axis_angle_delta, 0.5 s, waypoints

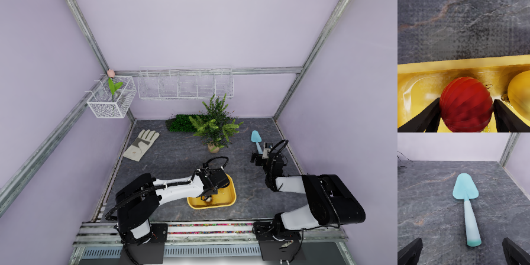R 380 -326 72, 91 -14 -40, -13 -99 6, 93. L 198 13 36, 35 -7 -93, -2 -100 7, 60. Camera -52 56 791, 64 -1 -77, -2 -100 0

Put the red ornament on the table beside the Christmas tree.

right position: 0.0 0.0 0.0
left position: 0.2 0.5 -0.5; rotation: 0.82 -0.09 -0.56 0.5; gripper: 5.1
